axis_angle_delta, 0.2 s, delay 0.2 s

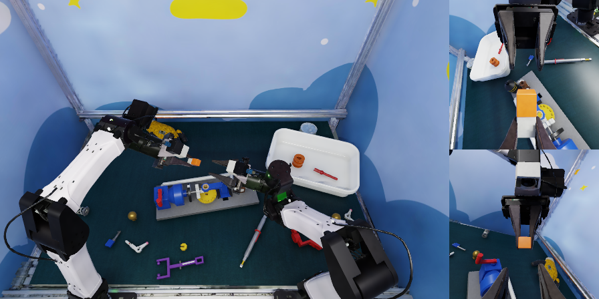R 304 -34 277, 28 96 9, 87 -29 41, 31. L 333 45 273, -4 -84 -55, -86 31 -40, 18. Camera -125 -58 883, 64 -1 -77, -1 -100 0

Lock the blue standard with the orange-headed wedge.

right position: 0.7 2.2 0.6; rotation: 0.67 -0.74 0.07 0.6; gripper: 3.2
left position: 0.0 0.0 0.1; rotation: -0.33 -0.94 -0.01 0.1; gripper: 0.0
